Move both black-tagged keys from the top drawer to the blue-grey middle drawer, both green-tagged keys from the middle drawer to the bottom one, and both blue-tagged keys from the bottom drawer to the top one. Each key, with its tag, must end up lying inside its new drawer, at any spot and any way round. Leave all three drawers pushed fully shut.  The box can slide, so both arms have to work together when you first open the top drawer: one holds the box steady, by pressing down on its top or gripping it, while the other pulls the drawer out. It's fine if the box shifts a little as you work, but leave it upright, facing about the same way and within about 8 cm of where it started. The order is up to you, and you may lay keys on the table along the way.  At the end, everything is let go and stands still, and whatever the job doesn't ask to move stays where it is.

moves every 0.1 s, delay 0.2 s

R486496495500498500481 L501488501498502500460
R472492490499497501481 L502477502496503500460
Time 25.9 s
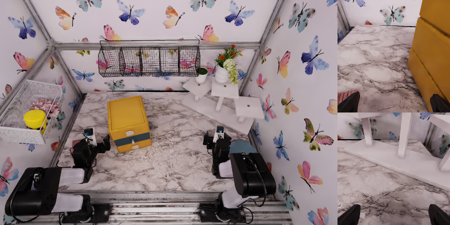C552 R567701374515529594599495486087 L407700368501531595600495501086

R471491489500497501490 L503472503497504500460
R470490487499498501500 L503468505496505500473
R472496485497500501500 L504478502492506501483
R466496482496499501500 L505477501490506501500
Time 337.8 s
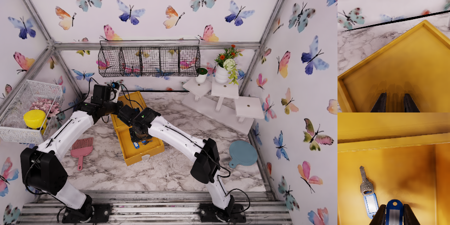C552 R470678353487593534595502532021 L437667394517569571597500477020

R502499507507504501500 L491558469476501506500
R503498506507504500500 L491558469476501506500
R504498506506503500500 L491558469476500505500
R504497505506503500500 L491558469476500505500
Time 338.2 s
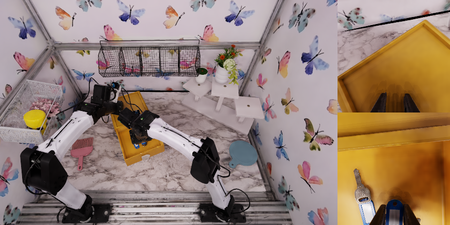C552 R469682353487593534595502531021 L437667394517569571597500477020

R504498505506503500500 L491558469476501506500
R504498505506503500500 L491558469476501506500
R504495505506503500500 L491558469476501506500
R505494503505503500500 L491558469476500505500
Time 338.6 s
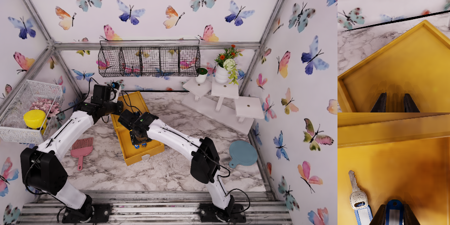C552 R469685354488593534595501530021 L437667394517569571597500477020

R506494501504503499500 L491558469476500505500
R506494501504503499500 L491558469476501506500
R506494501504502499500 L491558469476501506500
R506494501504502499500 L491558469476501506500
R506494501504502499500 L491558469476500505500
R506494501504502499500 L491558469476500505500
R506495501504502499500 L491558469476501506500
R506495501504502499500 L491558469476501506500
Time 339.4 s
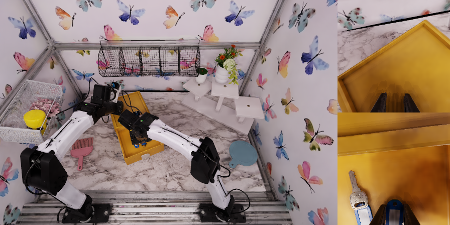C552 R469685355487593536595502530021 L437667394517569571597500477020

R505495501503502499500 L491558469476501506500
R503494500502502499500 L491558469476500505500
R503494500 L491558469476500505500
R503494500 L491558469476501506500
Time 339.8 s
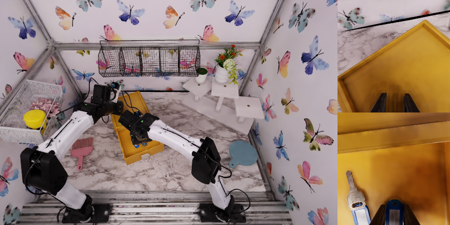C552 R470685355488592537596501529021 L437667394517569571597500477020

R503494500 L491558469476501506500
R503494500 L491558469476501506500
R503494500 L491558469476500505500
R503494500 L491558469476500505500
R503494500 L491558469476501506500
R502494500 L491558469476501506500
R501494500 L491558469476501506500
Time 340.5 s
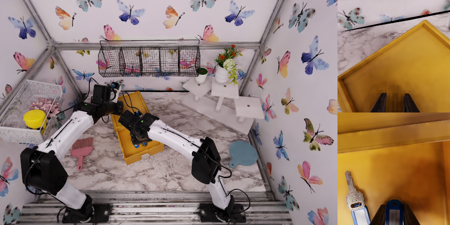C552 R470685355488592537596501529021 L437667394517569571597500477020

R499494500 L491558469476500505500
R498494500 L491558469476501505500
R498494500 L491558469476501506500
R497494500 L491558469476501506500
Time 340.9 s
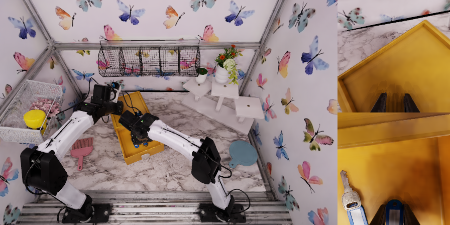C552 R471685355491592538596499528021 L437667394517569571597500477020

R497494500 L491558469476500506500
R497494500502499502537 L491558469476500505500
R497493500502499502537 L491558469476501505500
R499479494502499502520 L491558469476501505500
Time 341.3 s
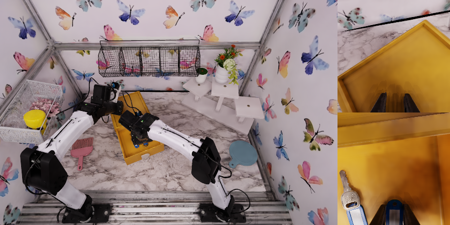C552 R471685355491592538596498527029 L437667394517569571597500477020

R500465488 L491558469476501506500
R504447478503499503500 L491558469476501506500
R508436470504499503500 L491558469476501506500
R515450461506499502500 L491558469476500505500
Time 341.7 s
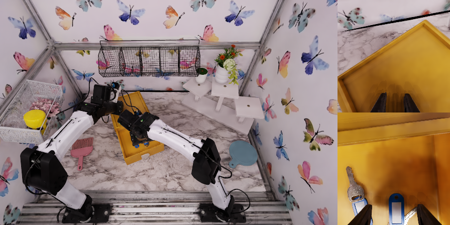C552 R471680353490592538596499528057 L437667394517569571597500477020

R519466457508499502500 L491558469476500505500
R521483456509499501500 L491558469476500506500
R513493473507500501500 L491558469476501506500
R506498478509500504500 L491558469476501506500
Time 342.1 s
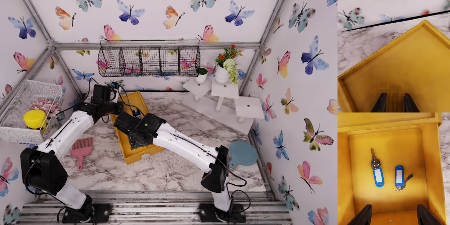C552 R474664340485589544595500531057 L437667394517569571597500477020

R505502477512500506500 L491558469476501505500
R507504467514499506500 L492558469476501505500
R501495477512499508500 L491558469476500505500
R497503487515500511500 L491558469476501506500
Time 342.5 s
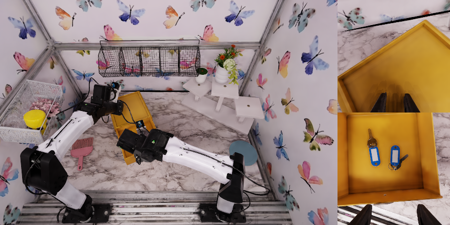C552 R479666329485586550594496534057 L437667394517569571597500477020

R497518492518500511500 L491558469476501506500
R498527491517500509500 L491558469476501506500
R486522503519498512500 L491558469476500505500
R476515521520499516500 L491558469476500505500
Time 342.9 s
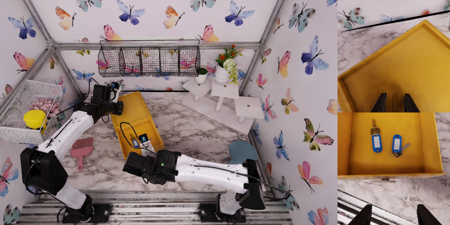C552 R483671321480578559592495538057 L437667394517569571597500477020

R475506533521499516500 L491558469476501506500
R473495537520499515500 L491558469476501506500
R471485543520500515500 L491558469476501506500
R471483547520500514500 L491558469476500505500
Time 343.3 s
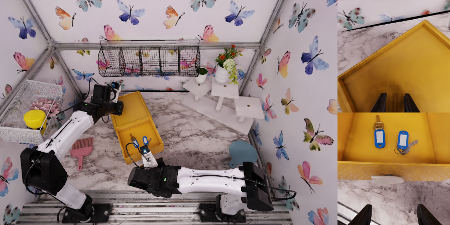C552 R480680323473566570591495540057 L437667394517569571597500477020

R472488548516500510500 L491558469476500505500
R472493549513499507500 L491558469476501506500
R476494539509499505500 L491558469476501506500
R475492538506498505500 L491558469476501506500
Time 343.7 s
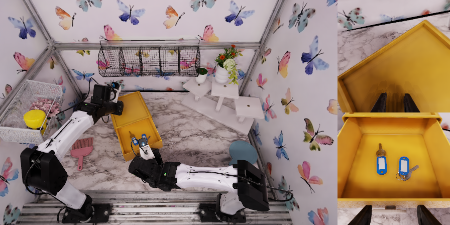C552 R474678336467552579592498539057 L437667394517569571597500477020

R473490538504497505500 L491558469476500505500
R475491534503497505500 L491558469476500505500
R475492535502497505500 L491558469476501506500
R475493534502496504500 L491558469476501506500
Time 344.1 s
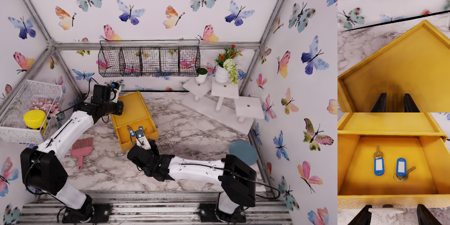C552 R470678346468548582593497538057 L437667394517569571597500477020

R475493533502497504500 L491558469476501506500
R478495530502497504500 L491558469476500505500
R480495525502497504500 L491558469476500505500
R482496522502497504500 L491558469476501506500
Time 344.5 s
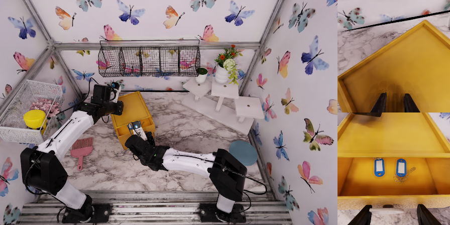C552 R465678356468548582593497538057 L437667394517569571597500477020

R483496520502497504500 L491558469476501506500
R485496517502497504500 L491558469476501506500
R487496513502497504500 L491558469476500505500
R487496513502497503500 L491558469476500505500
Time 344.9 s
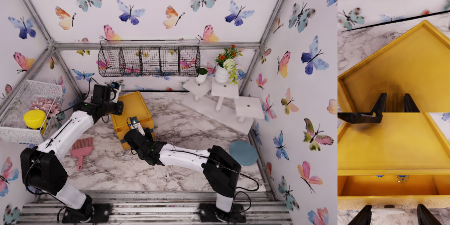C552 R462678362468548582592497538057 L437667394517569571597500477020

R487496514502498503500 L491558469476501506500
R487497516502498504500 L491558469476501506500
R488498516501498503500 L491558469476501506500
R490499513501498503500 L491558469476500505500
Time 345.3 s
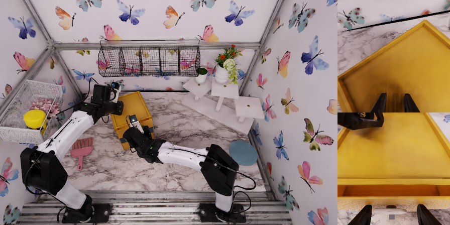C552 R461677364467547582592498539057 L437667394517569571597500477020

R490498511501498503500 L491558469476500505500
R492499508501498502500 L491558469476501506500
R492499507501498502500 L491558469476501506500
R493500507501498502500 L491558469476501506500
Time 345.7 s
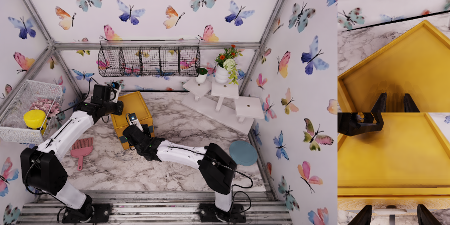C552 R460677366467547582592498539057 L437667394517569571597500477020

R493501507501498502500 L491558469476500505500
R493501507 L491558469476500505500
R493501507 L491558469476501506500
R493501507 L491558469476501506500
R493501507 L491558469476501506500
R494500507 L491558469476500505500
R495497505 L491558469476500505500
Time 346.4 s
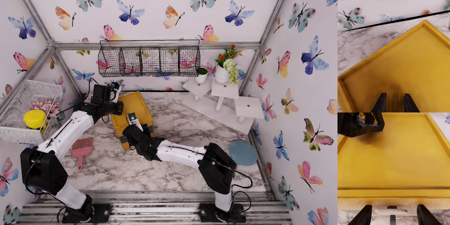C552 R459677367466547581592499539057 L437667394517569571597500477020

R496496505502500502500 L491558469476501506500
R502496493502500503529 L491543469476501506540
R507495481502500503529 L491528469476501506540
R509496480502500502514 L489527470477500506540
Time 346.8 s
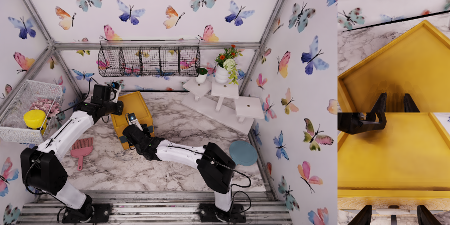C552 R459678367465547581592498540064 L438667394518569570597500476030

R514492472503501502500 L489513473481499505527
R514484467504501505500 L489497476485499504517
R517484463505502505500 L490485480488499503500
R517484465505502505500 L490475478493499502500
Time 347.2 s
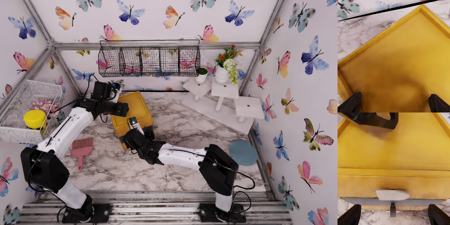C552 R461680362465548581591497541085 L437667389516578561597500475084

R517486470505503505500 L488471472495499501500
R517489474505503505500 L487474468495499501500
R516490479504504505500 L487474466497499501500
R513491484503504504500 L487474467
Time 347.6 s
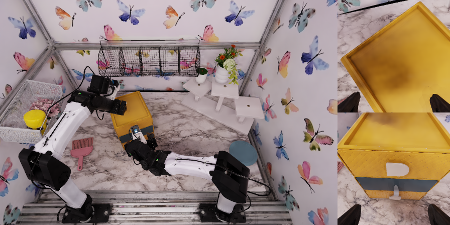C552 R464678352463544581590497543085 L436661386515582556597500475086

R511490488503503504500 L488477469
R510492490503503504500 L489481475
R510494490502502503500 L491486480
R508494492502502503500 L492488483
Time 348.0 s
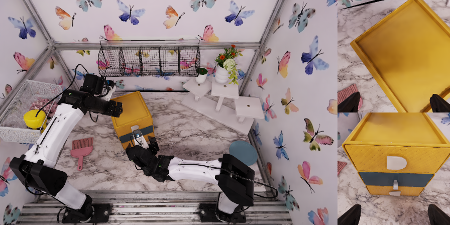C552 R466677348463542583591498542085 L434655377514584553597500475086

R507494493501502503500 L492488485
R507494494501502503500 L492487486
R506494494501502503500 L493487486
R506494494501502502500 L493487486
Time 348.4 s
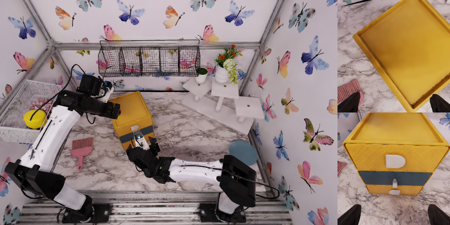C552 R467676347463541584591498541085 L433653373514584552597500475086

R506494494501502502500 L493488488
R506494494 L494490491
R506494495 L495491493
R506495495 L495492494
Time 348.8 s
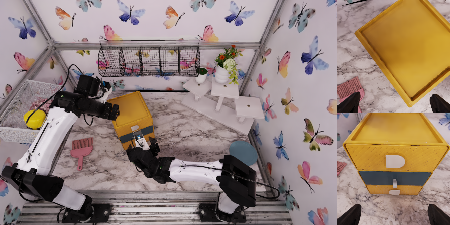C552 R467676346463540584591498541085 L432651371514584552597500475086

R506495494 L495492495
R506495494 L495492495
R506494494 L495492495
R506495494 L495492495
R506495495 L495492495
R506495495 L495492495
R506495494 L495492495
R506494494 L496493496
R506495495 L497496497
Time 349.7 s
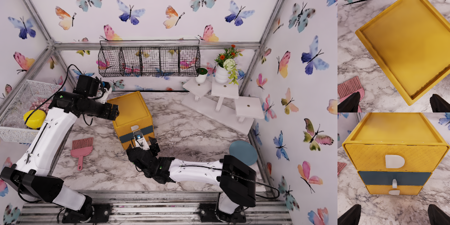C552 R467676346464540584591498541085 L432651370514584552597500475086

R506495495
R506495494 L499503500
R506495495 L499503500
R506495495 L499503500
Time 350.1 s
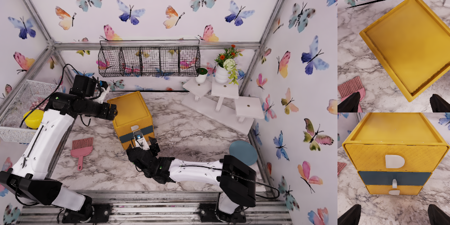C552 R467676346464540584591498541085 L431648369514583554597500475086

R506495494 L500503500
R506495495 L500503500
R506494495 L500503500
R506495494 L500503500
R506495495 L500503500
R506495495 L500503500
R506494494 L500503500
R506495495 L500503500
R506495494 L500503500
R506495495 L500503500
R506495494 L500503500
R506495494 L500503500
R506495494 L500502501
R506495495
R506495495
R506496495
R505498496
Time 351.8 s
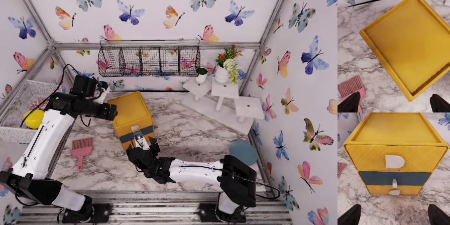C552 R467676346463540584591498540085 L431649369514583554597500476086

R505499496
R505499496
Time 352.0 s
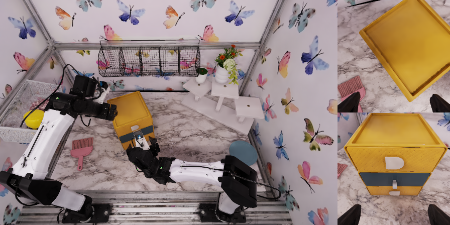C552 R468675346463539584592499540085 L431649369514583554597500476086

done
